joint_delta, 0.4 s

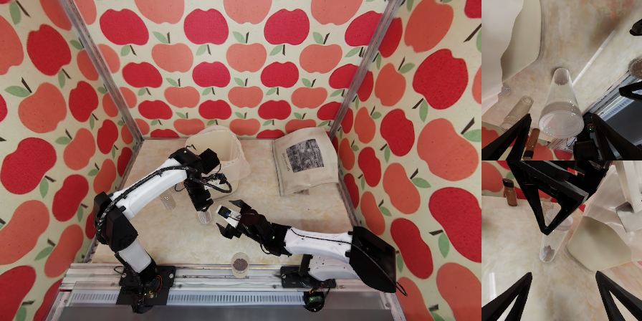R joints 65 67 27 17 13 -14, 189 12 150, 58 71 -39, 81 -48 32, 93. L joints -39 97 93 -86 0 19, 233 113 175, 0 1 -100, -85 -52 0, 86. Camera -146 -42 877, 64 0 -77, 1 -100 1

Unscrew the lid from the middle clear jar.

R501477487516505501501 L500500500500500500460
